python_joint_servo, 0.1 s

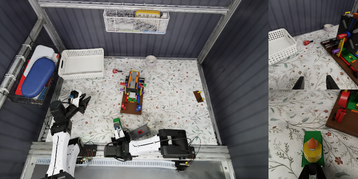R joints 92 107 59 -21 54 62, 115 70 63, 79 25 -56, 32 -95 2, 12. L joints 17 39 23 -5 44 17, 274 261 202, 84 -49 -24, -51 -86 -1, 34. Camera -100 -15 981, 48 -1 -88, 2 -100 2
right.servo_j([1.613, 1.870, 1.027, -0.359, 0.943, 1.090])
right.gripper.move(0.012)
left.servo_j([0.291, 0.689, 0.397, -0.083, 0.773, 0.297])
left.gripper.move(0.034)

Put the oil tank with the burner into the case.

right.servo_j([1.599, 1.786, 1.040, -0.661, 1.026, 1.368])
right.gripper.move(0.000)
left.gripper.move(0.033)
